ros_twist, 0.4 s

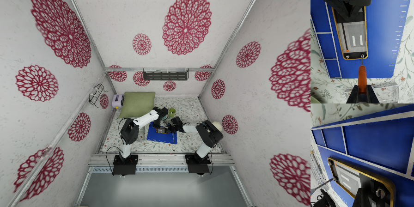R 262 -57 17, 15 67 -73, -19 -71 -68, 0. L 252 40 114, 1 2 -100, -98 18 0, 14. Camera -127 64 887, 66 -1 -75, -1 -100 1

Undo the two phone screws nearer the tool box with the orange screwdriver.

right_twist: {linear: {x: 0.000, y: 0.000, z: 0.000}, angular: {x: 0.00, y: 0.00, z: 0.00}}
right_gripper: {position: 0.000}
left_twist: {linear: {x: 0.016, y: -0.013, z: 0.025}, angular: {x: -0.01, y: -0.03, z: 0.91}}
left_gripper: {position: 0.000}
